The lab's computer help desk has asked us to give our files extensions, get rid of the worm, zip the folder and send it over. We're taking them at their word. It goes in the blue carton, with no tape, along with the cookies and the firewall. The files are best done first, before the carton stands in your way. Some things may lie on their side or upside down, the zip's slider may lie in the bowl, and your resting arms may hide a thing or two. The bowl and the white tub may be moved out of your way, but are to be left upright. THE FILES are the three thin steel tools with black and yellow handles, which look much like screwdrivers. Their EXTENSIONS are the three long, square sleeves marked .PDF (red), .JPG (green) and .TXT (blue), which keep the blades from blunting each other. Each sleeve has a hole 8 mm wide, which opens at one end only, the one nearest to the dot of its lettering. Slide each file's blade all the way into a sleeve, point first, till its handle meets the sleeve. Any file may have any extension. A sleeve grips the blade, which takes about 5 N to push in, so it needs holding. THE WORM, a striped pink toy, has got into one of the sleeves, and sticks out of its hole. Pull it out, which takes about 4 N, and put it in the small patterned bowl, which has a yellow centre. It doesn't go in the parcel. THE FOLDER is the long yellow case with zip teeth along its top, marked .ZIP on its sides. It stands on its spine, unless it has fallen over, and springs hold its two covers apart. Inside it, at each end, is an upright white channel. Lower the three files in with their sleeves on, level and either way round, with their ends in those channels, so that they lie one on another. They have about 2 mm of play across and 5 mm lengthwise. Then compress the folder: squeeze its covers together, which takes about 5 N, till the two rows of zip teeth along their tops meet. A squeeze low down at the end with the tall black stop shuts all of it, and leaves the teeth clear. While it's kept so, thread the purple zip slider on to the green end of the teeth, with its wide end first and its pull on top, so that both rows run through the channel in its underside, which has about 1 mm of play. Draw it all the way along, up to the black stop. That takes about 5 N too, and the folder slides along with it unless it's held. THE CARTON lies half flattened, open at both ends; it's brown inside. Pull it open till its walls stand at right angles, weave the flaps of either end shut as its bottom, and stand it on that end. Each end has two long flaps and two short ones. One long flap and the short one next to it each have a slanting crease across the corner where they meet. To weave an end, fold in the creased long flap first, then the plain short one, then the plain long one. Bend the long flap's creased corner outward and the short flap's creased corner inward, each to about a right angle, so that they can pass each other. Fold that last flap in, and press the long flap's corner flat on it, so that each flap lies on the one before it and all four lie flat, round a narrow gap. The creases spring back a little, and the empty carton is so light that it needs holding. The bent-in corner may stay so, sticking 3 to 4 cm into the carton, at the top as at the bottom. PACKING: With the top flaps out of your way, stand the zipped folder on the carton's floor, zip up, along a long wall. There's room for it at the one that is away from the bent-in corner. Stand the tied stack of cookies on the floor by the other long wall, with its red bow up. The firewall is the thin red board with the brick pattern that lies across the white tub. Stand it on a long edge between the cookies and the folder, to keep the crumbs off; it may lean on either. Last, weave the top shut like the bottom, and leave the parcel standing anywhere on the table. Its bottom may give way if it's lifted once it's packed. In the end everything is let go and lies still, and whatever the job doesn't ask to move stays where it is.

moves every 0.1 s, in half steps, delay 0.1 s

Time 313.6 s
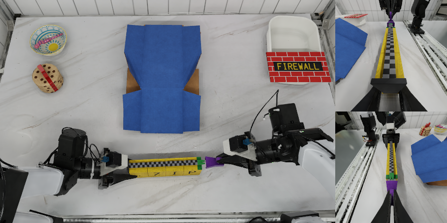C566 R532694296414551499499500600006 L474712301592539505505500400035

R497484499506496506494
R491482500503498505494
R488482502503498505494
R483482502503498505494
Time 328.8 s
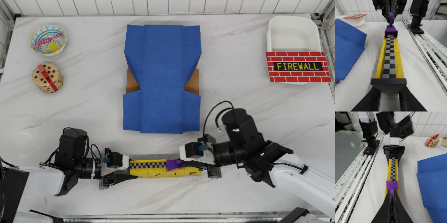C566 R505693294413549497494494600006 L475712301592539504504501400035

R410474505498502510494 L504500503
R410474505500502509494 L504500503
R410472505500502509494 L504498503
R410472505500500509494 L504500503
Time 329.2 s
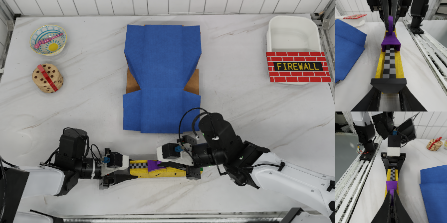C566 R493692294413549498494494600006 L475712301592539504504502400035

R414470505501500511494 L504500503
R433472506501500511494 L504498503
R449472507501500511494 L504500503
R460470505501498511494 L504500503
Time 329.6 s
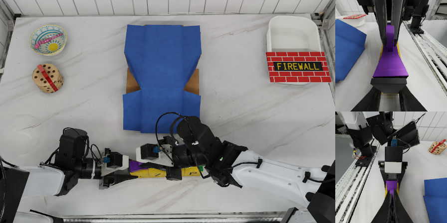C566 R481693293413549499496495600006 L475712301592539504504501400035

R464470505503498510494 L504498503
R466470504504496512494 L503498501
R465470503507494512494 L504498500
R465470503507494512494 L504498503
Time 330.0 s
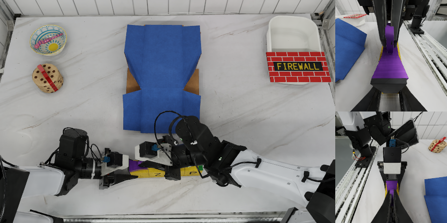C566 R481692294413549499497498600006 L475712301592539504505501400035

R465470503507494512494 L504498503
R465470503507494512494 L504498503
R465470503507494512494 L504498503
R465470503507494512494 L504498503
R465470503507494512494 L504498503
R465470503507494512494 L504498503
R465470503507494512494 L504498503
R465470503508494511494 L504498503
R465470503508494511494 L504498503
R500500500500500500494 L500500500500500500490
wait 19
R500500500500500500524
R500500500500500500524
R500500500500500500517
hold
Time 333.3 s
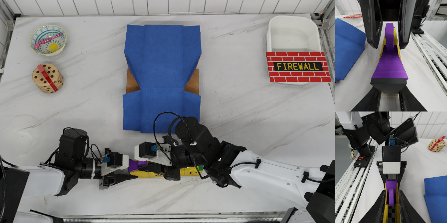C566 R481693294414550500499497600029 L475712301592539504504501400035

hold
R501496497
R505486497
R508476498
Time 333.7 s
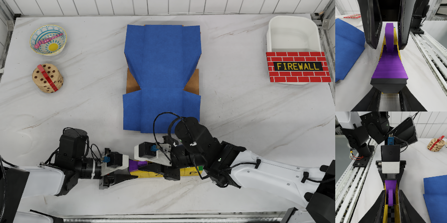C566 R481693294414551501499496600029 L475712301592539504504501400035

R521448500
R531416504500496504500
R558400519500512504500
R582400536497526499500
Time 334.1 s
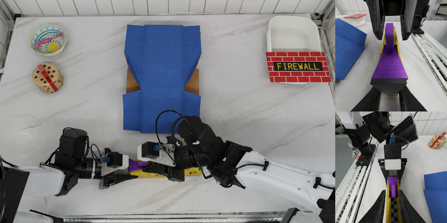C566 R485689293415553501500499600029 L475712301592539504504501400035

R609432549491544491500 L502486499499500494490
R624460559487558484500 L506470499501500488490
R630478567483566480500 L528470494501500488490
R635488567480570479500 L552470486501500488490
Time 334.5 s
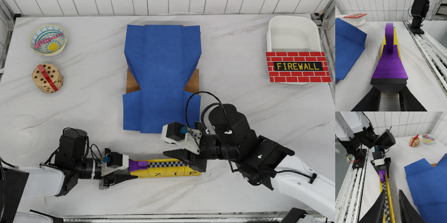C566 R499678301419555520523499597029 L475712300592539505505500400035

R639492567480572479500 L582470484501502488490
R639484567482572483500 L599470486501498488490
R638472568485572485500 L606470491501494488490
R638468568488572486500 L607468498501490486490
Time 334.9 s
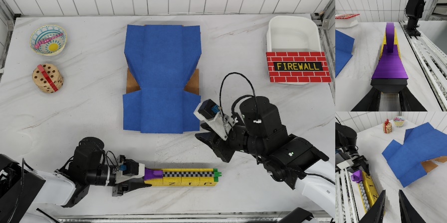C566 R517678311435566539554503584029 L485712295592540500500500400035

R500500500500500500500 L500500500500500500490
R500500500500500500500 L500500500500500500490
R485500492502492504500 L467502506
R511484512504504503500 L488504499
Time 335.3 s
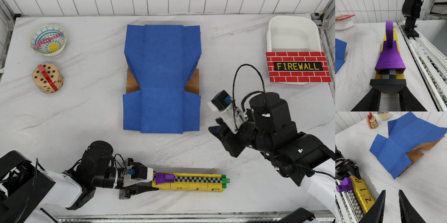C566 R526679316447571546568503573029 L490712293592540498497501400035

R507480512505502504500 L494502501
R503480510505500504500 L494502501
R502480508505500504500 L496502500
R502480508505500504500
R502480508505500504500 L500500500500500500490
R502480508505500504500 L502500499
R502480508505500504500
R502480508505500504500
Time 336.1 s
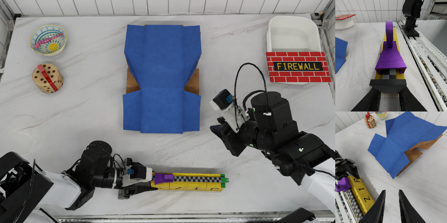C566 R527679316448572547569503572029 L489712293591540498498501400035

R501480506505500504500
R497480504505498504500
R496484502505498504500
R496486500
